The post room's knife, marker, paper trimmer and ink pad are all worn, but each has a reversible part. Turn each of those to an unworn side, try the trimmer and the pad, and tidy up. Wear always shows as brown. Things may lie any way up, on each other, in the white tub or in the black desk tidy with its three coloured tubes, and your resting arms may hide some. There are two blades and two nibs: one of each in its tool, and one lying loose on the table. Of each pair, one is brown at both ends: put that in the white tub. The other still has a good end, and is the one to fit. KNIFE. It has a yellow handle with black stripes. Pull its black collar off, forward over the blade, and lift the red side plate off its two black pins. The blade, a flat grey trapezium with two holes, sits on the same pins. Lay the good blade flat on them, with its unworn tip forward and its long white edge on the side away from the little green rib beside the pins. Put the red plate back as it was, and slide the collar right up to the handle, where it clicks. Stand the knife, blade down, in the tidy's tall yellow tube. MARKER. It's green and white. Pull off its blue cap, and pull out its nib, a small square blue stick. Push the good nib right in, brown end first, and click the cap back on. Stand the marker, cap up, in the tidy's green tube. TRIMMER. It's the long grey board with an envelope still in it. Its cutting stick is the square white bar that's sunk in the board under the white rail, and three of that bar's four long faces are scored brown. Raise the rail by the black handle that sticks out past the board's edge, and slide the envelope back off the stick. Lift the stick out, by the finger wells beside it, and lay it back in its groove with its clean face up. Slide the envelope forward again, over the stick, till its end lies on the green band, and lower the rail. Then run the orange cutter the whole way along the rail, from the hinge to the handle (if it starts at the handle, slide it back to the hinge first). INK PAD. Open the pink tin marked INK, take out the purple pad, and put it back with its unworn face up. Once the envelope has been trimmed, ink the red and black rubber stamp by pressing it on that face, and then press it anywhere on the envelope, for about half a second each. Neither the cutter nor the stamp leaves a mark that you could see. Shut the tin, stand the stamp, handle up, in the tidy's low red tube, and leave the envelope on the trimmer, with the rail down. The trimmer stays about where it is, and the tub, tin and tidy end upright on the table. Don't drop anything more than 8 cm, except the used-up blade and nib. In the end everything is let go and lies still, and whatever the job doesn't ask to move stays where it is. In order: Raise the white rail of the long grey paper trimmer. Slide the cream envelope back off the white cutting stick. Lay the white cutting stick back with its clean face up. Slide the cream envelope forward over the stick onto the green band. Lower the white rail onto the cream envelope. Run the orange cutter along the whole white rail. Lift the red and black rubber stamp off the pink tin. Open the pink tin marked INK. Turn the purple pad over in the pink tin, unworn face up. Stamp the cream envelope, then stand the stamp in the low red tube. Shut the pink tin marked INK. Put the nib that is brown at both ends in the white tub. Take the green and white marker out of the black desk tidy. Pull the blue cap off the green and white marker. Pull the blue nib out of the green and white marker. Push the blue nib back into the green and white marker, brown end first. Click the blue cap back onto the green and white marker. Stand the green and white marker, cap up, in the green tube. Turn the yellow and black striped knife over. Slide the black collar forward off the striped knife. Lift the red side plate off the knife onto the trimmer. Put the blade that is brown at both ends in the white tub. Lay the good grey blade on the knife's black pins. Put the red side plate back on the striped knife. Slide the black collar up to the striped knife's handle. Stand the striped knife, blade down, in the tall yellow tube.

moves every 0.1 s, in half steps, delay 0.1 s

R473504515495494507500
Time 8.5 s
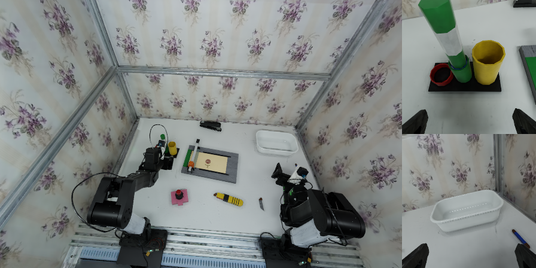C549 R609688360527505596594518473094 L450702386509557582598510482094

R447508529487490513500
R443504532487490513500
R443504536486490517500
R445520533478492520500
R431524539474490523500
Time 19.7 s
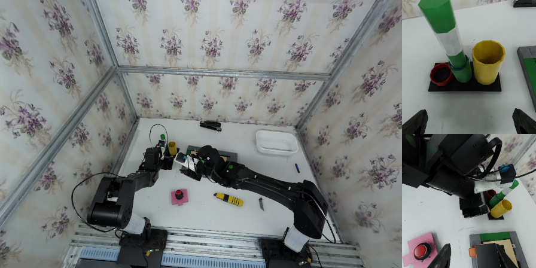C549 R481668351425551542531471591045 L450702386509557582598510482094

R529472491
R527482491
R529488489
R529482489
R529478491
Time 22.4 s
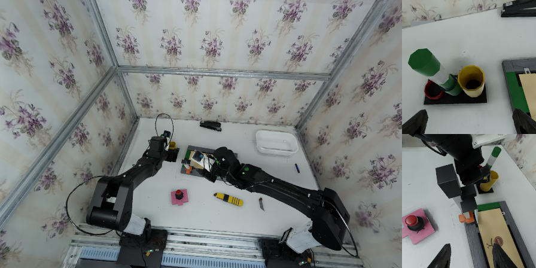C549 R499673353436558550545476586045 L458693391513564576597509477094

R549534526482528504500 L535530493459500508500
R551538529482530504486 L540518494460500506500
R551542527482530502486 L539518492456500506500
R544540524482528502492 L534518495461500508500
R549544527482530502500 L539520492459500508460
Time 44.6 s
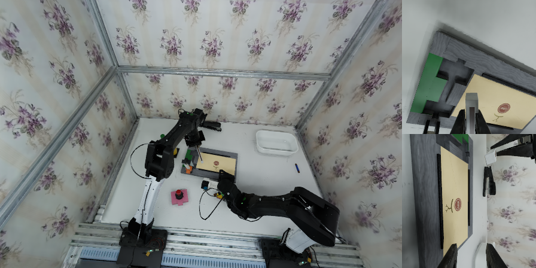C549 R526697357483537591506408539031 L498699397516598508595483526012

R487476493528488479500 L549496467503492494500
R489480493524490482500 L540496474503492494500
R491482493521492484500 L532494481504494496500
R493486493519494486500 L527494483502494496500
R497490492515494489500 L521494486502496496500
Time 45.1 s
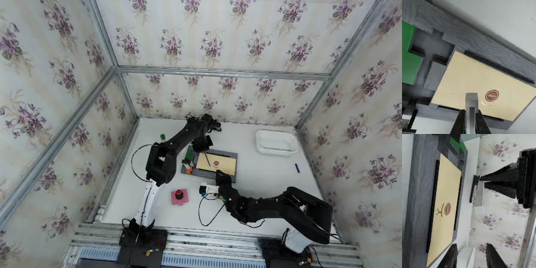C549 R523695356479527594491404526031 L507699389518598509594481528012

R497494492513496491500 L517496486
R499494494509498493500 L513496489
R495494490511496491500 L510494495
R495494488515494487500 L506494499
R491494487516490482500 L502494500
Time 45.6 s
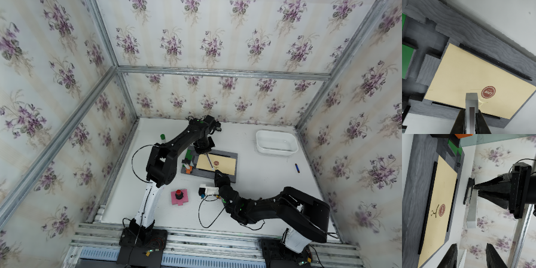C549 R521693355477523595484403520031 L509700388518598509593480529012

R493494487516490482500 L502494500
R495492490513494489500 L502494500
R497494492510496495500 L502494500
R499496494506498497500 L502496500
R501500494
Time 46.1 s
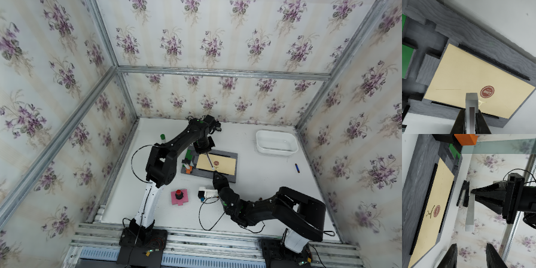C549 R519692354474519595476404512031 L509699388519598510593479530012

R501500494
R503502494
R504502496
R504502498
hold
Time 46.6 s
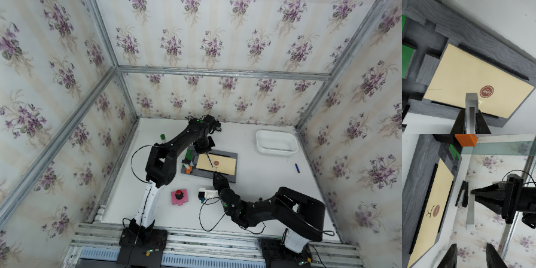C549 R520693354473518595475404511031 L509699388519598510593479530012

hold
hold
hold
hold
R496506516502500500500
R491508529504500502500
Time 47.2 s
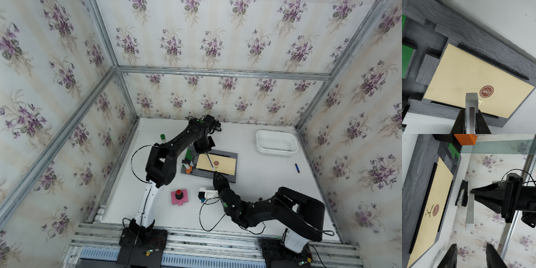C549 R520693354474517595475404511031 L509699388519598510593479530012

R489506533
R484492538509498505500
R481480536509496509500
R481482532509496507500
R483486528507496505500
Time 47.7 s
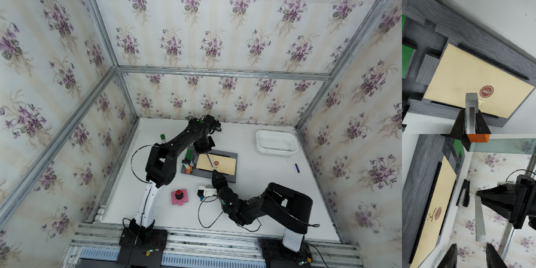C549 R519696358476516596473404509031 L509699388519598510593479530012

R484486524507496505500
R486486523505496506500
R486486525503496506500
R486486525503496506500
R488488521502496504500
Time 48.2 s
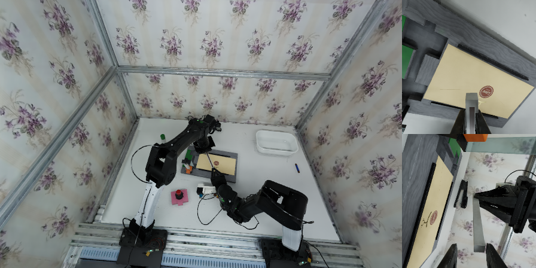C549 R518696361475514596474404507031 L510699388519598510593479530012

R489492515
R491492511
R491490511
R491490511502496504495
R491490511502496504495
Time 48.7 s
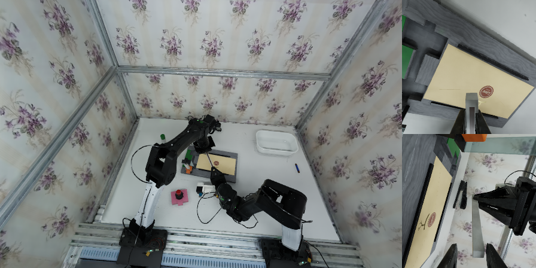C549 R517696362475514596474404507030 L510699388519598510593479530012

R493492509500498504494
R494494505500498502494
R496498502500498502494
R500500500500500500494
R502500500500500500494
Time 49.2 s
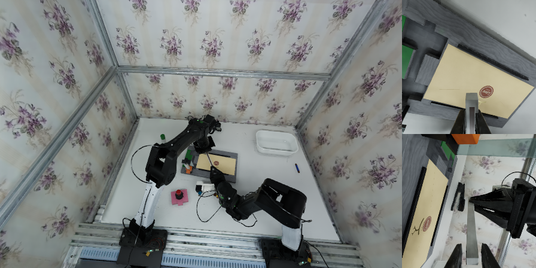C549 R516695363473513595476403506020 L510699388519598510593479530012

R502500500500500500494
R502500500500500500494
R502500500500502500495
R502502500500502500495
R502502500500500500495
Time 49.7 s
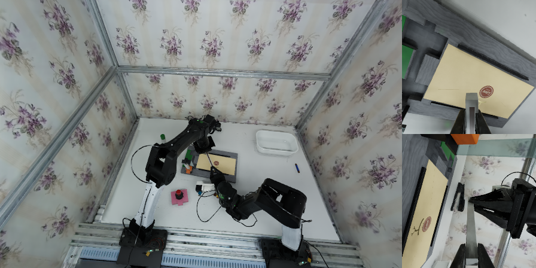C549 R516695364473513595476403506012 L510699388519598510593479530012

R500502500500500500495
R500502500500500500507
hold
hold
hold
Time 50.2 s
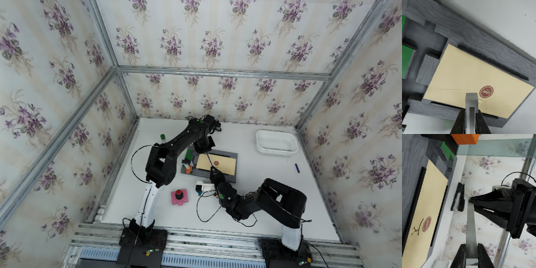C549 R516695364473513595476403506012 L510699388519598510593479530012

L500500498500498500519
L500500498500498500519
L500500500500500500512
L502496502
L502496502
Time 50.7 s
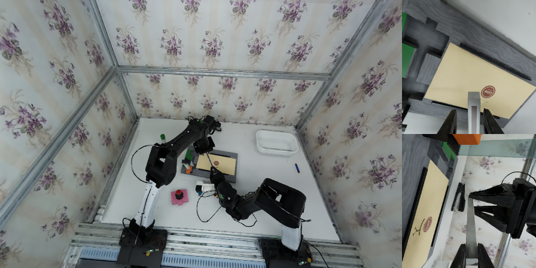C549 R516695364473513595476403506012 L509699387518598510593479530030

L502496504
L502496504
L502496504
L502496504
L500496504
L502496504
L502496504
L502496504
L502496502
L500496502
L500496502
hold
L502496502
L500496502
L498484500504498502500
L496474496508498501500
L495466494510498501500
L494472497508498503500
R500498500495502515500 L489486495505496506500
R500498500492504525500 L485502495501496508500
R500498500489504535500 L485502493501496508500
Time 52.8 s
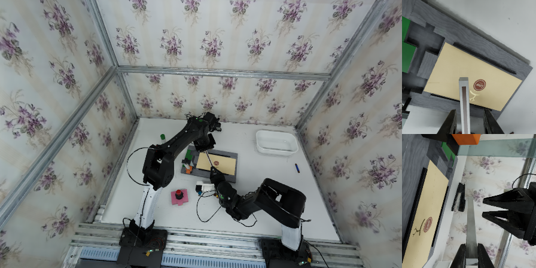C549 R516695364473513595478403507012 L510692387521597516593475528030

R500498500488504539500 L485498493503496508500
R500498500488506541500 L485492491503496508500
R502498500488506541500 L485494489503496508500
R502498500482508564500 L485504491501496508500
R500498500474510589500 L485512491497496508500
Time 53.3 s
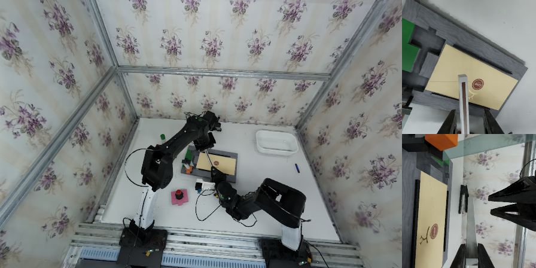C549 R516695364473513595501401513012 L510688387521596519593475528030

R502498500470512607500 L485518493497498508500
R502498500467514618500 L485520493497498508500
R502498498466514624500 L487518493497498508500
R502498498464516626500 L487518493497498508500
R502498498464516628500 L489514495497498506500
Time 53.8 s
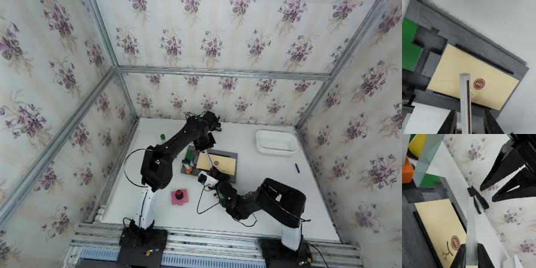C549 R516695364473513595559424527012 L509688387519596519593476528030

R502500498464514628500 L491512495
R502500498473510593500 L496508496
R502500498483506558500 L498506496
R502502498491504531500 L500504498
R502502498494502517500 L500504500
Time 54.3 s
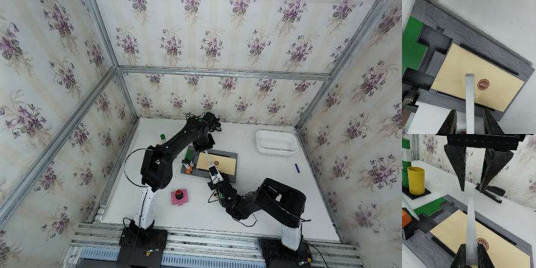C549 R516695364473512596592473529012 L508689386517597519593478529030

R502502498497502508500 L500504500
L500504500
hold
hold
hold
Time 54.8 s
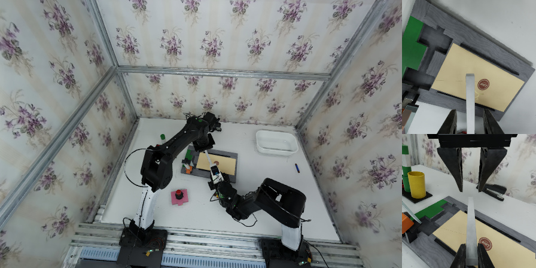C549 R516695364473513596593479529012 L508689386517597519593478529030

hold
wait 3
L504518504
L507528505
L507532507
L509532511504500500500
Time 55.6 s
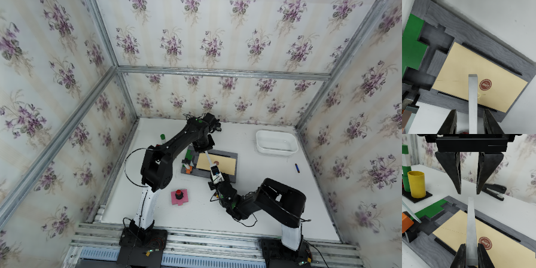C549 R516695363473513595593479529012 L508691386516597518593479530030

L511530513
L511528515
L511522515
L509524515
L509530513
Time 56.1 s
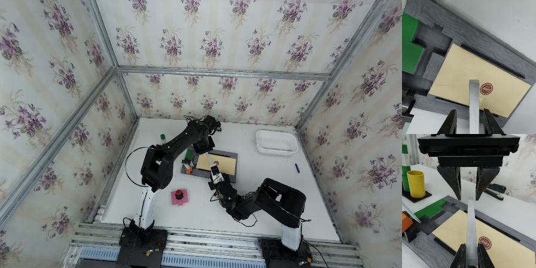C549 R516695364474513596593479529012 L508695386517597519593478529030

L509528513
L507524511
L507518509
L505514508
L505512508
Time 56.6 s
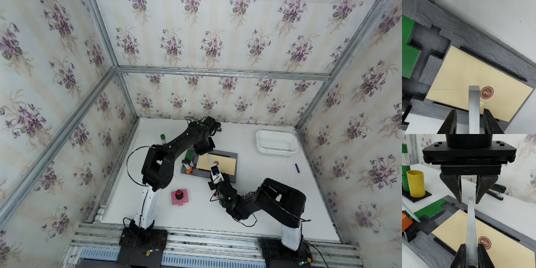C549 R516695364474513596593478529012 L509697387517597519593478529030

L505514506502498502495
L505514506500498502495
L503512506500500500495
L502508504500500500495
L500500504502500500495
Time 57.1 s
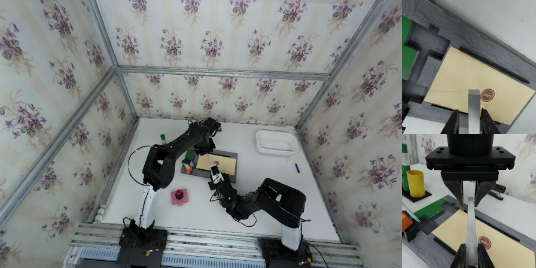C549 R516695364474513596593478529012 L509699387516597519593479530024

L500496502502500500495
L498496502500500500495
L500496500500500500495
L500496500500500500495
L500498500500500500495
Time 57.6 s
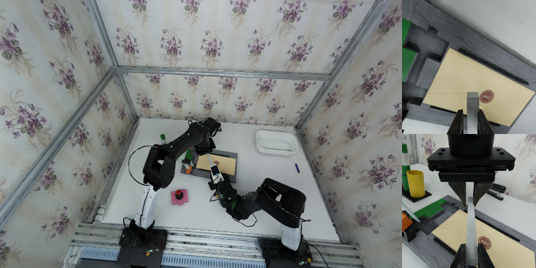C549 R516695364474513596593478529012 L510699388516597519593479529015

L500496500500500500495
L500498500500500500495
L500498498500500500495
L498498500500500500495
L498498498500500500508
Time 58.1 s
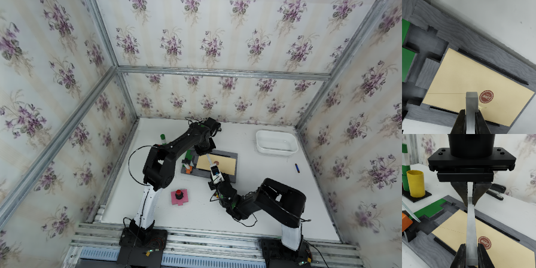C549 R516695364474513596593478529012 L510699388516597520593478529011

L500498498
hold
hold
hold
R500498500500500502518
R500498500500500502518
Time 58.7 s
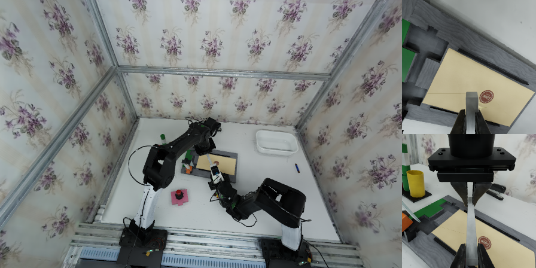C549 R516695364474513596593478529015 L510699388516597520593479529011

R500498500500500502512
hold
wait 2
R504498484
R509498471
R511494465
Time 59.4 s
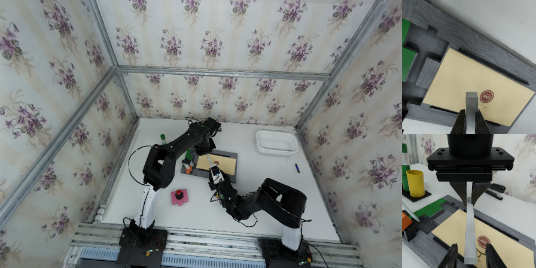C549 R517696363474513596593478529030 L510699388516597519593479529011

R502492474
R502490480
R502494482
R504496480 L500496502
R502494480 L500496502
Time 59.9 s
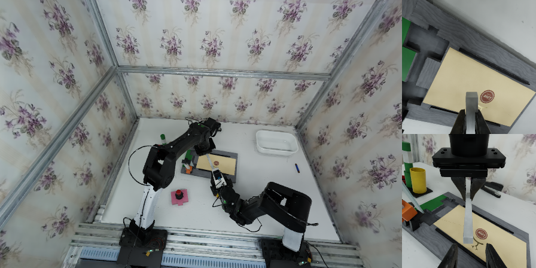C549 R519695358474513596593477529030 L510699388516597519593479529011

R502494480
R502494482 L502496500
R500494484
R499496490 L500496502
R499498494 L500496502
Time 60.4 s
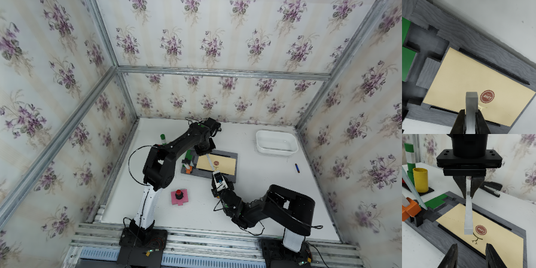C549 R520694354474513596593477529030 L510699388516597519593479529012

R498498496
R498498496
R496498496
R496498496
R498500496
hold
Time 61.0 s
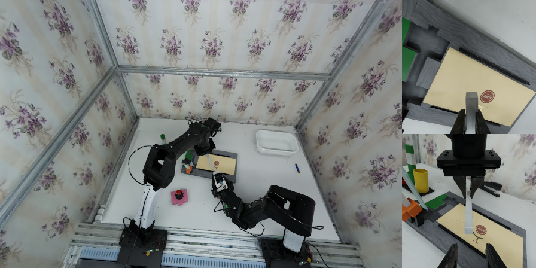C549 R519694354474513596593478528030 L509699388516597519593479530012

hold
L500496502
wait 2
L502496502
R507508511486500497500 L480496524
R516512521472502497500 L460494544
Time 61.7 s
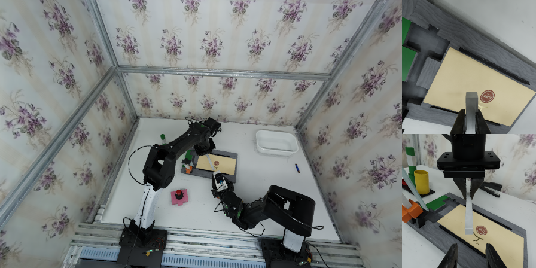C549 R519694354474512596594479528030 L510699388516597519593479529012

R516512521472502497500 L458498544500502500500
R517516527468502497500 L444508549498506502500
R516534525461500492500 L442524546493510507500
R514536523463500491500 L455532536491512507500
R518532524457500492500 L455538532491512507500
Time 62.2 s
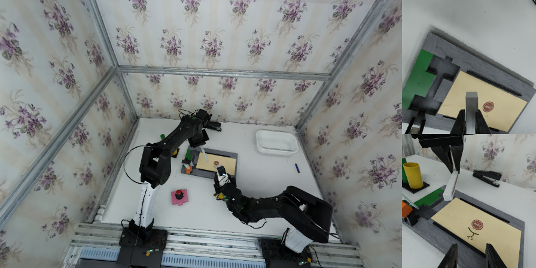C549 R523694358477527594595484528030 L500692398517595525593476529012

R520534524453498492500 L454540524489514507500
R527536530447500493500 L452536525489516507500
R529536527443500493500 L449530531491518507500
R528542521441500494470 L442530528491520509500
R530542515439500494470 L440530524489524511500
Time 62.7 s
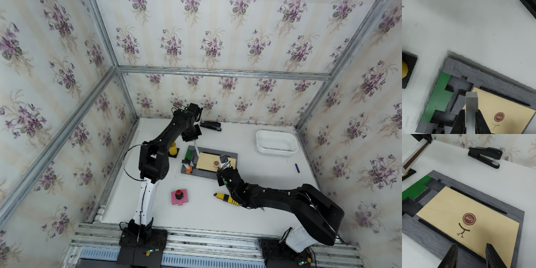C549 R528696366481549585596490527021 L490691406515596525595479524012

R533544513439500494489 L443530515489526513500
R535550511437500492500 L447532509489530513500
R535560509435498492500 L451536497489534515500
R537564505433498490500 L455538492490536517500
R526554494447498493500 L468546485490538519500
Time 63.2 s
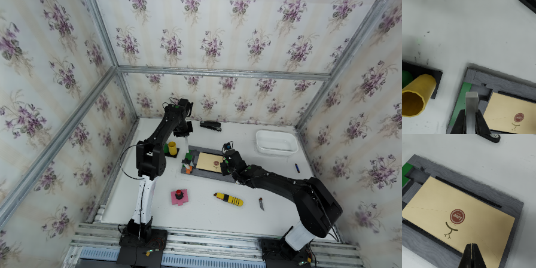C549 R534698373484572568597497526000 L480688410512596524598485511012

R516542482463496495500 L478552476492540521500
R507534473476496496500 L495560470492536519500
R504526480482496498500 L511554473495532515500
R503520488486496497500 L529542485503526510500
R503518490488496497500 L543540488507524505500
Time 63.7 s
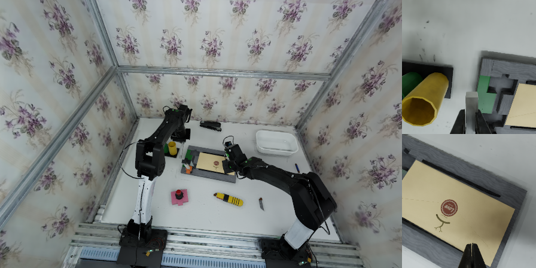C549 R537702373486581557597499526000 L476697405505599516600496493012

R501514494492498499500 L549548491506518503500
R500506498 L548552493504514504500
L542548500504508502500
R500498504 L536548501502506502500
R500498504 L528550499
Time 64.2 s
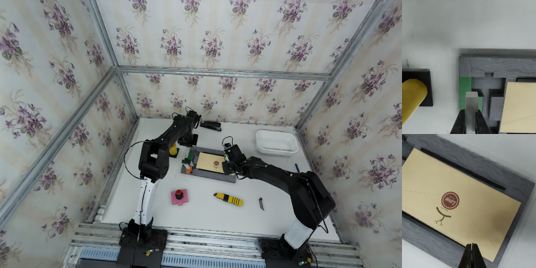C549 R536704371485584552596500527000 L486703402504598519598499482012

L520554498
L516558496
L514562495494498503500
L511568493492498505500
L511570491490500505500
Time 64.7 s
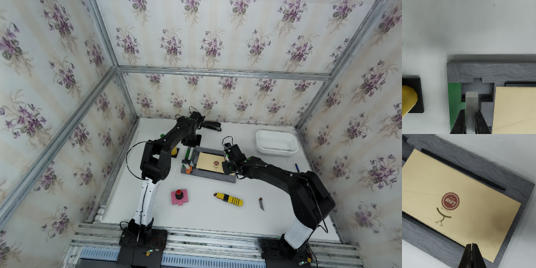C549 R536704371485584552596500527000 L490703403506597522598499481012

L511568493490500505500
L509564493490500503500
L505558493492498503500
L501552494492498503500
L499552494492498503500
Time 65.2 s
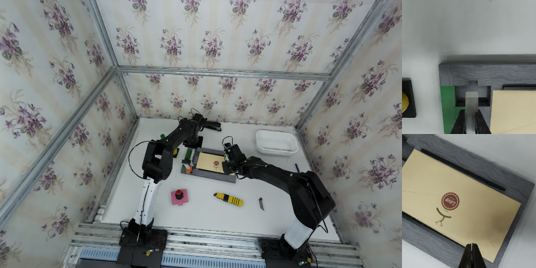C549 R536704371485584552596500527000 L492706402505598522598499481012

L499550492492500503500
L499550492492500505500
L499546492492500505500
L499532494494500503500
L500512498
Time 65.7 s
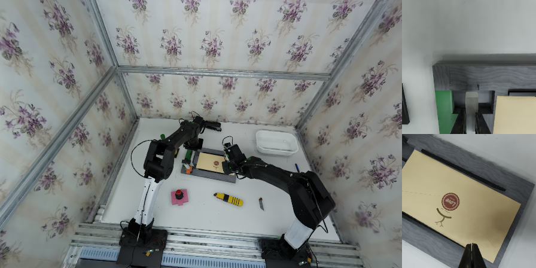C549 R536704371485584553596500527000 L492712401504598519598500481012

hold
L500494502
L500494502
L500494500
L500494500
L500494500
L500494500
L500494500
L500494500
L500494500
L502500498
L504504496498502500500
L504510496
L501514494496500502500
L501520494
L501524494494500503500
L502524496494500503500
L500524496494500503500
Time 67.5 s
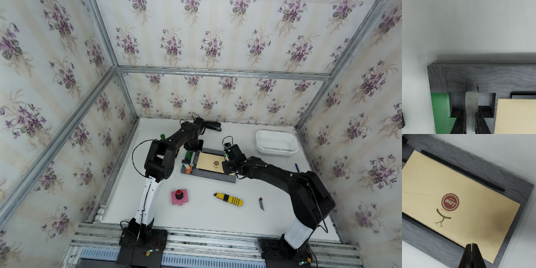C549 R536704372485584553596500527000 L492713401503598518598500481012

L500522496
L502516498
L502514498
L502514498
L502514496
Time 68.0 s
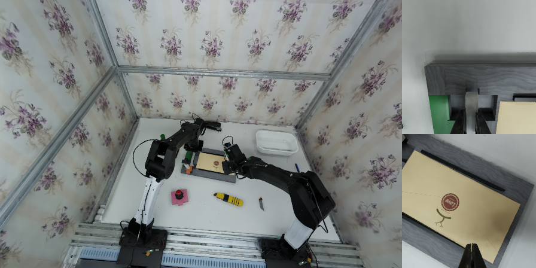C549 R536704372485584553596500527000 L492715401503599517598500481012

L502508498
hold
hold
hold
hold
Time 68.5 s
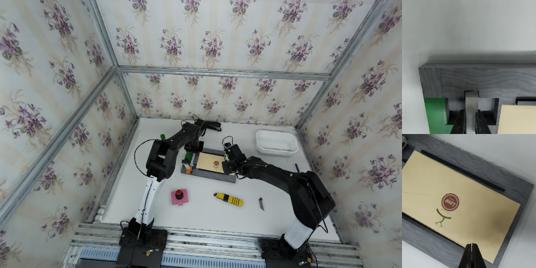C549 R536704372485584553596500527000 L492717401502599515598501481012

hold
L500502502
L501504506502502498500
L501506506
L501508506504502498500
L503510506506502497500
L502514504508502497500
L502512504508502497500
L502508502510502495500
L500500504508500495500
L500500504508500497500
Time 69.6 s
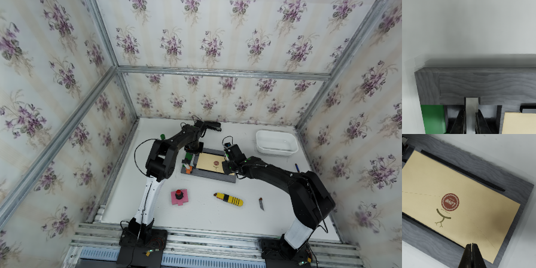C549 R536704372485584553596500527000 L492719401503598518598501481012

hold
hold
hold
hold
hold
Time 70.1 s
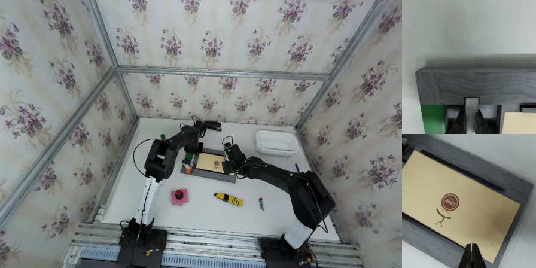C549 R536704372485584553596500527000 L492719401504598520598500481011

hold
hold
L500500502500500500514
L500500502500500500513
L500500500500500500508
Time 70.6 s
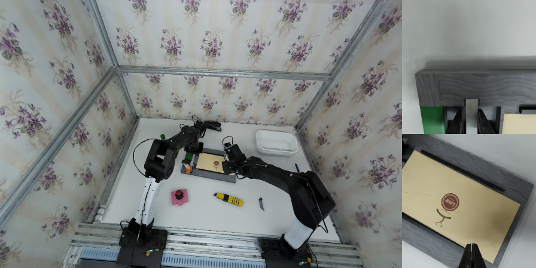C549 R536704372485584553596500527000 L493719402504598521598500481020

L498500496
L497500494
L497500494
L497488494
L495474494
L498452496
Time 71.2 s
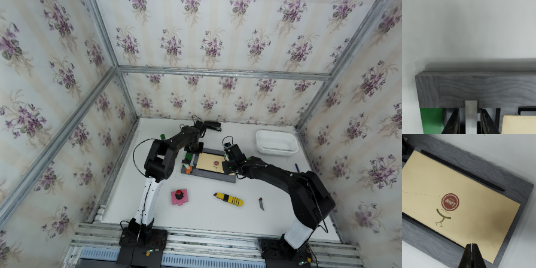C549 R536704372485584553596500527000 L492719402504598521598500481024

L500432500
L502438504
L500452502
L500464498
L502466502
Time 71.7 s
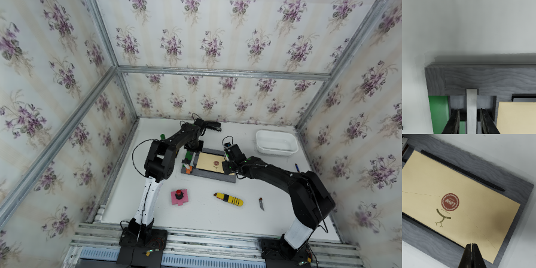C549 R536704372485584553596500527000 L492715401503598519598501481024

L502466504
L503466506506500497500
L503468508506500497500
L505472508
L502484504
